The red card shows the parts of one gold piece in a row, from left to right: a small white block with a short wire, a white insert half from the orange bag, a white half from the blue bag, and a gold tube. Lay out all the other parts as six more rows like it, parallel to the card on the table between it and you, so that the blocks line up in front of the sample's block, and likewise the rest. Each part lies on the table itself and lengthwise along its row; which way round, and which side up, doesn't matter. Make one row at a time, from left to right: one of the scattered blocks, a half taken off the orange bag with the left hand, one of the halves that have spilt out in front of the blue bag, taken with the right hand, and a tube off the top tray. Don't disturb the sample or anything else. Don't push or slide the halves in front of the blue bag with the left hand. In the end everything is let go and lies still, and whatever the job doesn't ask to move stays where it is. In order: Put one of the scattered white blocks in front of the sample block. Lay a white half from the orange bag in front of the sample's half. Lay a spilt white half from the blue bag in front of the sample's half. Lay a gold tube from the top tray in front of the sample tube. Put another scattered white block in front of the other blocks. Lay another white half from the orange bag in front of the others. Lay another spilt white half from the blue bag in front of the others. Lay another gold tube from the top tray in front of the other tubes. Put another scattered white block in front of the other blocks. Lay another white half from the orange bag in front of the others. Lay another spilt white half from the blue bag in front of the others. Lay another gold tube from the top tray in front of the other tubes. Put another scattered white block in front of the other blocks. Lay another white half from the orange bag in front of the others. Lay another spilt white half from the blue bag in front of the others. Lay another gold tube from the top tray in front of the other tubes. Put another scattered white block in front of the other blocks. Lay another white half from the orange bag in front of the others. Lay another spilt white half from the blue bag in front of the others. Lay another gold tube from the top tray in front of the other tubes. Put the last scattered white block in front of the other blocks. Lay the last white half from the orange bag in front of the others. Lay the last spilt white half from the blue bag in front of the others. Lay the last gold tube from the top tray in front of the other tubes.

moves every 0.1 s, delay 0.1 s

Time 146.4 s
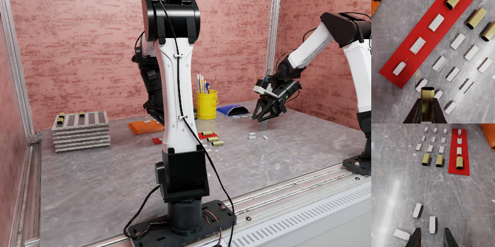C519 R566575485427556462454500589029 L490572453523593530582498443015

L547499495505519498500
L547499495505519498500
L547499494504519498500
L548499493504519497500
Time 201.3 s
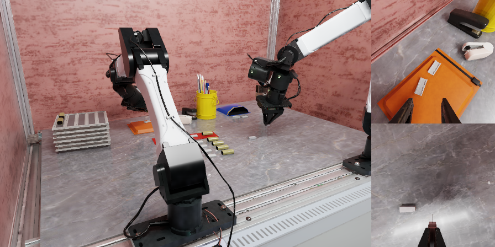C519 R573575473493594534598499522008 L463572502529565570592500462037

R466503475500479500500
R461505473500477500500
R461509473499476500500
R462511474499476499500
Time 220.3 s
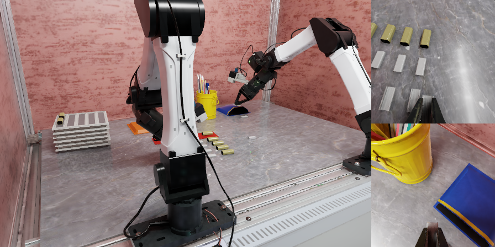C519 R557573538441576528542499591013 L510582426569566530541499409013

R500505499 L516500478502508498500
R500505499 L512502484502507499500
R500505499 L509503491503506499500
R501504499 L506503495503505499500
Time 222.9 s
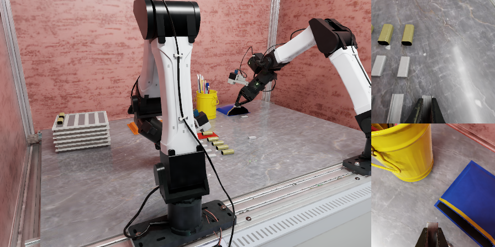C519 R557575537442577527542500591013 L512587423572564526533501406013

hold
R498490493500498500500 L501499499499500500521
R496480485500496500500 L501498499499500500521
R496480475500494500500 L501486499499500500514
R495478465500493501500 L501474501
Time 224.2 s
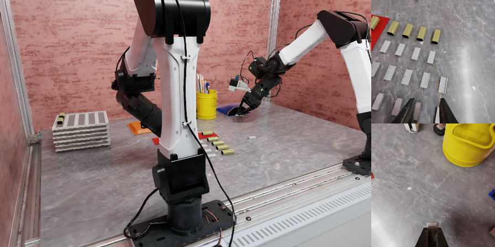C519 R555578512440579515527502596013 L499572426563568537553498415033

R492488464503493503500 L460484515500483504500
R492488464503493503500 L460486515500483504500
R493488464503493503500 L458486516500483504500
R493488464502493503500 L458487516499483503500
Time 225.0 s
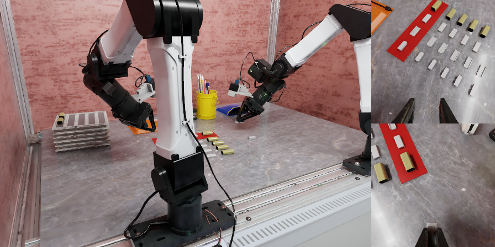C519 R550577488437578506510501599013 L473566434541574553580498440033

R491491466501495502500 L455490517499482503500
R492492465501496502500 L454490518499482503500
R492493466501496501500 L453489518499482503500
R492493467501497501500 L453489518499482504500
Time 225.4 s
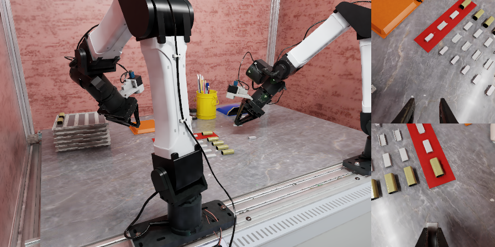C519 R547577477436577501503501600013 L462564436532577555588497453033

R491492468501497501500 L453489517499481504500
R491493468501497501500 L452489518499481504500
R491493468501497501500 L451489518500481504500
R490494469502497501500 L451489518500481504500
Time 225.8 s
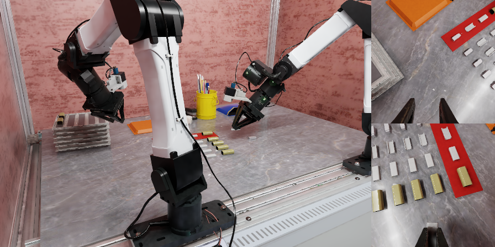C519 R543577466436577496495501600013 L449562440521580556595497469033

R489494469502497501500 L451488517500481503500
R488494470501497501500 L450488518500481503500
R488494470501498501500 L449487518499481503500
R488494471501498501500 L450489516499481503500
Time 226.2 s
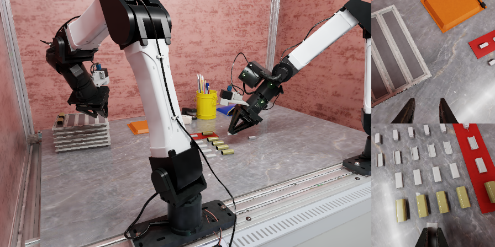C519 R538577455437577491488501599013 L436560444509582557599498487033

R486495471501498501500 L451489515498481502500
R485495472501497501500 L451490514498480501500
R483496473501497501500 L449491515498480501500
R481498473501498501500 L450493514498480501500
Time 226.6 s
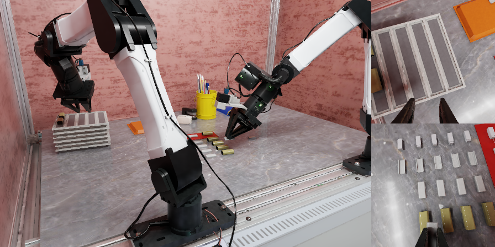C519 R534576443438577486480501598013 L419557449497584554600499507033

R486498483 L464495509499486501500
R487500483501500501500 L465498508498486501505
R485501483501499501500 L462499510498485500505
R486500486 L467498511499487501500
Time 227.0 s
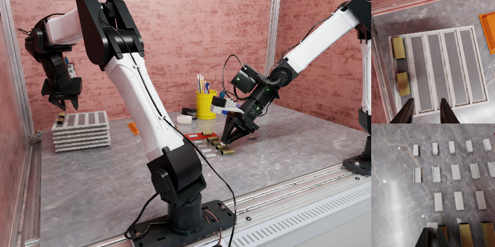C519 R530577436438577484476501597013 L410556452491586551598499519036

R485502484501498502500 L468505508499487501500
R486504485501499502500 L473511504498487500500
R487503488 L474507506500489501500
R488506489501499502500 L480511505500491501500
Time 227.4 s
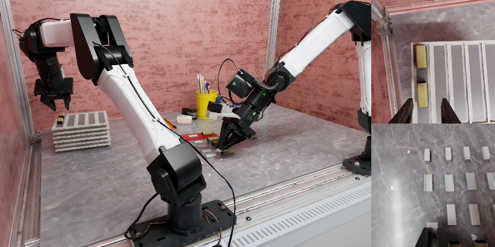C519 R527581429440577481471501596013 L401559454485587547595499531037

R489506492501499502500 L487511504501493502500
R490505495 L490507505502495503500
R492505497 L490508507502496503500
R493504499501500503500 L490504508504497505500
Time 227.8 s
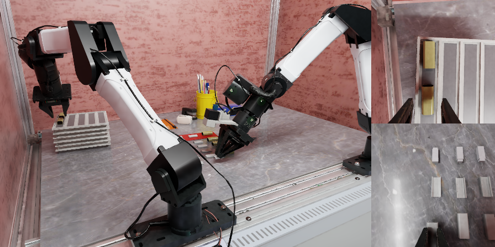C519 R525584427440578480469501595013 L400563453486589543593498535037

R494504501 L489501510505498506500
R495505502 L493501508504499505500
R497504503 L494490508505499507500
R498504503 L497489507505499507500
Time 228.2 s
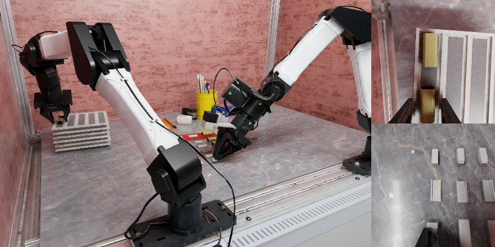C519 R524586427439577480469500595013 L401567453486590542593497537037

R498504504 L499490506505499506500
R499503503 L498490504504499505500
R499502502 L498490504504499504500
R500500502 L498490504503499504500
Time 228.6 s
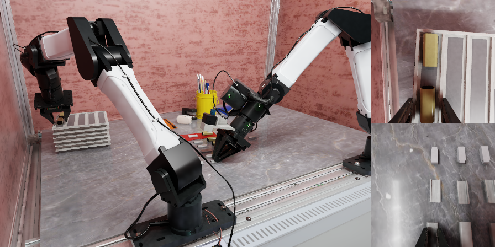C519 R523587427439577480469500595013 L401567452484589544593498537037

R500500502 L498490504503499504500
R500500502 L498491504503499503500
R500500502 L498490504503499503500
R501500502 L498491504502499503500
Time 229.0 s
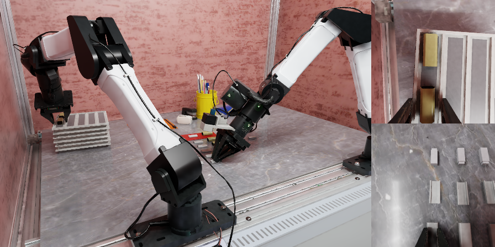C519 R523587427439576480469500595013 L401567452484588544593499537037

R501501502 L498491504502500503500
R502501502 L498491504502500503500
R502501501 L498491504502500503500
R502501501 L498491504502500503500
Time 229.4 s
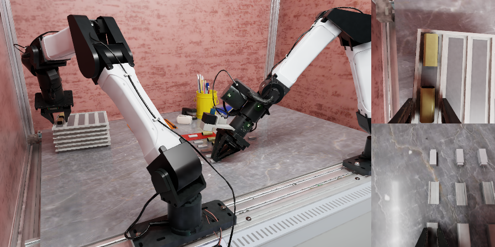C519 R523587427438576480469500595013 L401567453483588544592499538037

R502501500 L498493503
R502501500 L498496502
hold
hold
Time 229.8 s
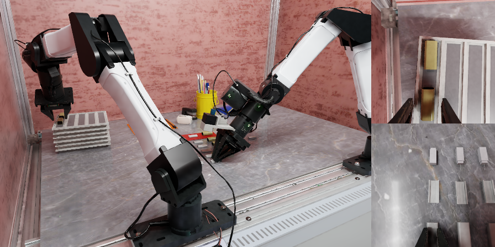C519 R523587427438576480469500595013 L400565453480587546592501538037

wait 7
L500504500
L500506500
L500506500
L500505500
L500503500
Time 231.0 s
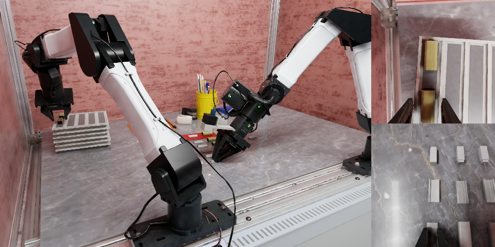C519 R523587427439576480469500595013 L400565454480587546592501538037

L500503500
L500503500
L500503500
L500503500
L500503500
L501503500
L500503500
L500503499
L501503499
L501503499
R500499500500500500519 L501503499
R500498500500500500519
R500486500500500500513
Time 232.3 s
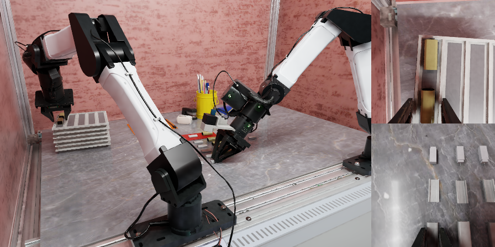C519 R523587427439576480469500595024 L400566453480587546592501538037

R500475500
R505468507500500498500
R508466515501501497500
R516476524502501494500
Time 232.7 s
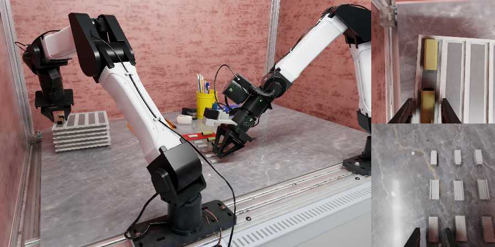C519 R524582428439577481470500595031 L400566453481587546592501538037

R524488528502501491500
R529498528502500489500
R530500528502499489500
R528499527502499489500
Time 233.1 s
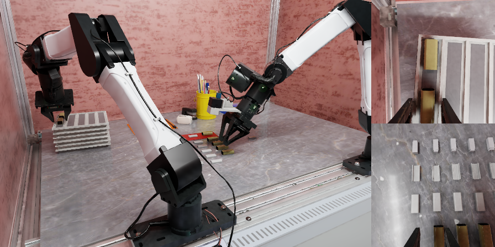C519 R531578439444582486474499596031 L400566453481587545592501538037

R527497527502498490500
R526496527502498491500
R528497527502498491500
R529497527502498491500 L499501500500500500472
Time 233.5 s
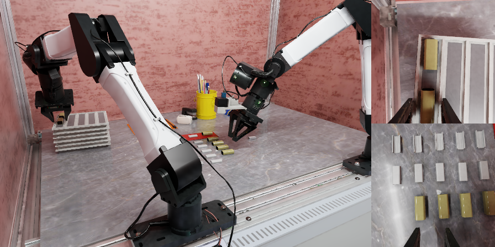C519 R540579449453587489475499597031 L400566453481587545592501538037

R529497527502499491500 L499502500500500500472
R530497527502499490500 L500502500500500500485
R530498527502499490500 L500502500500500499494
R530499527502498490500 L500502500500500499494
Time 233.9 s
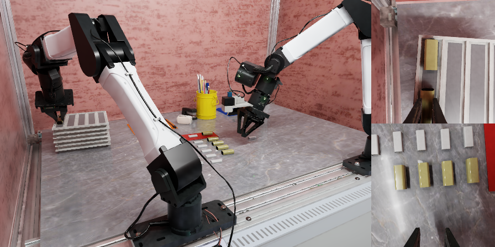C519 R550579461461592492478499597031 L400566454480587546592501538015

R531502527502498490500 L500502500500500499494
R530506525501498490500 L500493500500500499504
R527509523501498490500 L501485500
R518509513500498492500 L501485500
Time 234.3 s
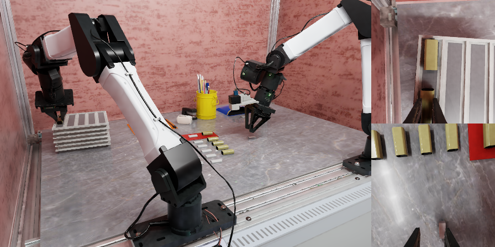C519 R558579469467594495479498598031 L400566453480587546592501538015

R512513506499497493500 L501481501
R508515501498498494500 L502483499
R506516501498498494500 L502482499
R505517500497499495500 L503488497
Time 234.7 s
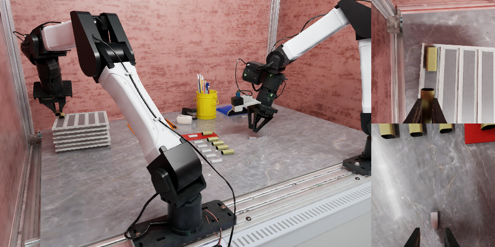C519 R561581473471596497478497597031 L399558454479586547592502538015

R504516499498499496500 L506497495498501496500
R502515499498499497500 L507502494497501496500
R503514499498499497500 L506499496498501497500
R502516498497499497500 L505497497
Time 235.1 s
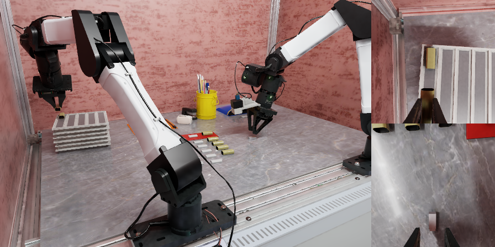C519 R561583474472596497477496597031 L401555453480586546592501538015

R501517497497499497500 L504495498
R499517497497499497500 L504493497
R499516497497499497500 L504493498
R500513496497500497500 L504493498
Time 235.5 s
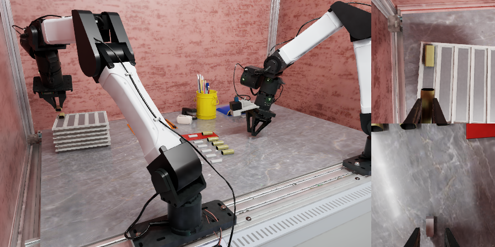C519 R560585474472596497477496597031 L401555453481587545592501538015

R501511496497500497500 L504493498
R501509496497500497500 L504493498
R502509496497500497500 L504493498
R502509496497500497500 L504492498
R502509496497500497500 L503492498
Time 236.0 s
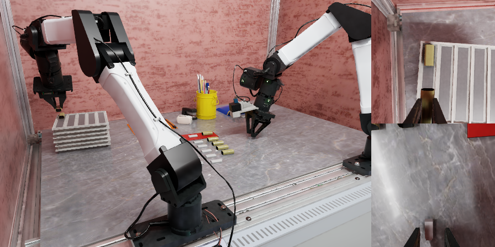C519 R560586474472596497477497597031 L401556452481587545593500538015

R502507496497500497500 L503492499
R501503497 L502492500
L500493500
R499498499 L500496500
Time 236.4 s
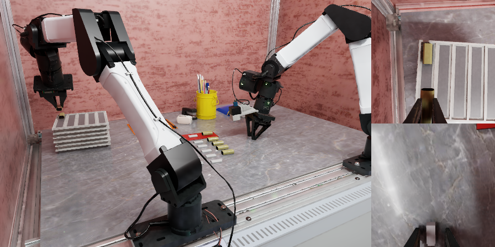C519 R561588474474596495477499597031 L402554452482587546593500537015

hold
hold
hold
hold
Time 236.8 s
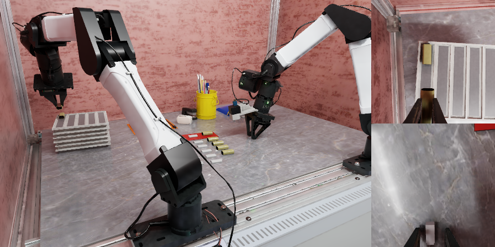C519 R561588474474597495477499597031 L402554452482587546593500537015

hold
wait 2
L507491499500503500500
L516481499500507500500
L528484497500511500500
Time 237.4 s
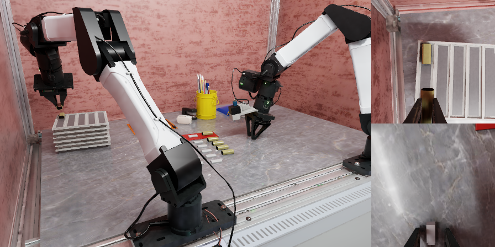C519 R561588474475597495477499597031 L403553452483587546593500536015

L538488497501513501500
L543502496501515501500
L543513501501516501500
L527514507502513502500
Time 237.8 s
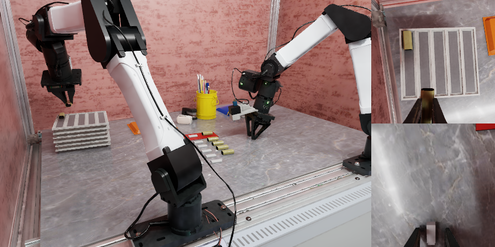C519 R561588474475597495477499597031 L414551447489588546597499526015

L525516507503512502500
L528515506503513503500
L537514503503515503500
L540511505503516503500
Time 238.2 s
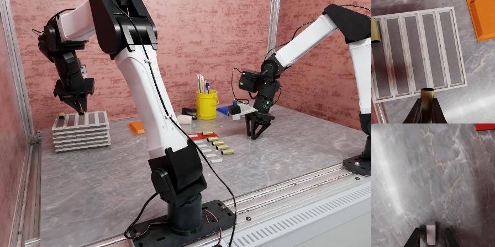C519 R561588474475597495477499597031 L424557446495589546599498514015

L540507505504517503500
L539507504503516502500
L540507502503516502500
L541508501503516501500
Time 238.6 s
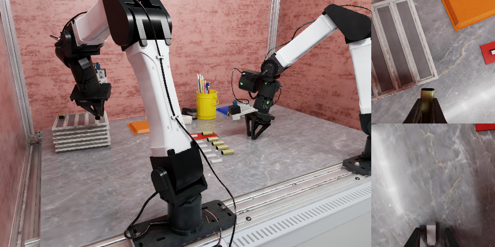C519 R560588474474597495477500597031 L439560445502588548600499497015

L543508500502517501500
L543508501502517501500
L543509501502516501500
L543510499502516500500
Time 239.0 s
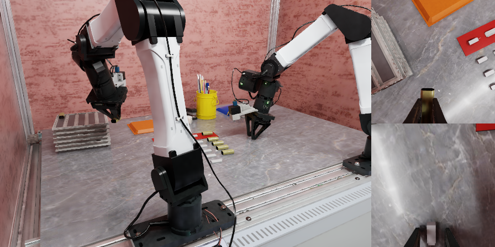C519 R560588474474597494477500597031 L450562444509588548599499483015

L543510498501516500500
L543510498501516500500
L544510498501516500500
L544510497501516499500
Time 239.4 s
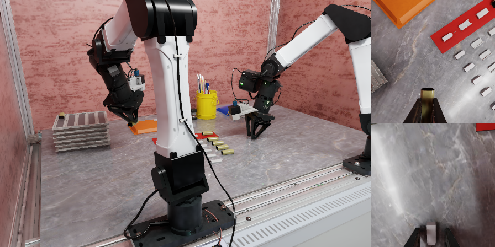C519 R560588474474597494477500597031 L464564442516587546595500468015

L544510497501515499500
L544510497501515499500
L545511496501515499500
L544511496501515499500
